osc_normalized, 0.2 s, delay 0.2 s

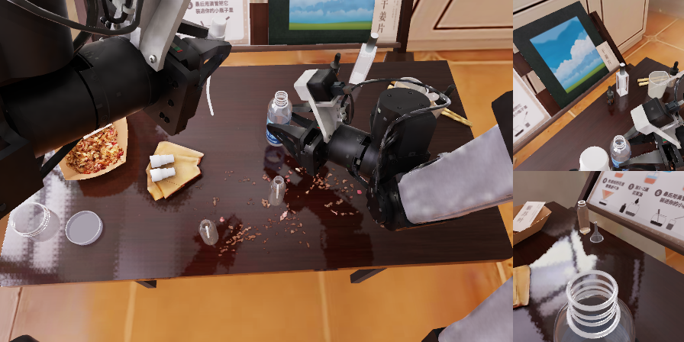R 358 -56 78, 58 78 -26, 79 -61 -5, 37. L 305 31 290, 69 -62 -38, -69 -71 -10, 20. Camera 49 -2 551, 42 -2 -91, -3 -100 2

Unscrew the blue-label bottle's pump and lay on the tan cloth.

[-0.011, 0.009, -0.028, -0.004, 0.016, -0.006, 0.44, -0.013, 0.129, -0.249, 0.447, 0.150, -0.004, 0.82]
